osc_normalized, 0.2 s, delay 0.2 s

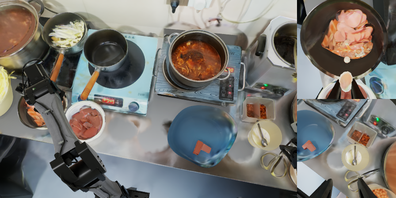R 266 -286 254, 47 31 -83, 55 -83 0, 44. L 288 547 159, 4 35 -94, 98 -19 -3, 17. Camera 89 139 1018, 32 5 -95, 17 -99 0

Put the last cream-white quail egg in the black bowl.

[0.000, 0.000, 0.000, 0.000, 0.000, 0.000, 0.05, -0.001, 0.087, -0.116, 0.007, 0.003, 0.033, 0.68]
